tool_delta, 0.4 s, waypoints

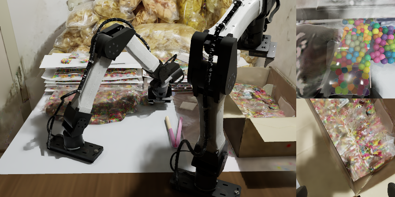R 319 324 847, 21 88 43, 91 -2 -41, 94. L 48 628 1136, -4 80 60, 100 3 2, 49. Camera 642, 0 48 88, 100 0 0

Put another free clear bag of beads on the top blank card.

R500500500 L510504508496501500499
